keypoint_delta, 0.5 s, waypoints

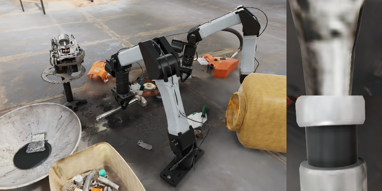R 222 609 1020, -11 99 -8, 24 11 96, 31. L -92 631 806, -3 100 1, 60 2 -80, 21. Camera 681, 0 58 82, 100 -1 0

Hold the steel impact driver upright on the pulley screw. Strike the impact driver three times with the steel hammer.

R491546523541507546530496484 L503535497533497467487503520
